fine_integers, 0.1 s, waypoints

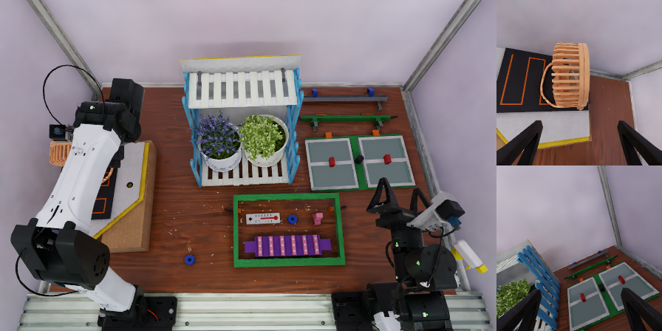R 233 -324 262, 99 -13 -1, -12 -91 -40, 93. L 382 382 234, 24 68 -69, 94 1 34, 88. Camera 9 11 875, 42 0 -91, -2 -100 -1
23348,-32409,26221,-20290,5602,-20607,9260,38156,38168,23444,-17327,-20122,-10558,8839

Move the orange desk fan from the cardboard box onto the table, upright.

23347,-32410,26227,-20288,5601,-20609,9260,36638,39153,23748,-16588,-19756,-10173,8770
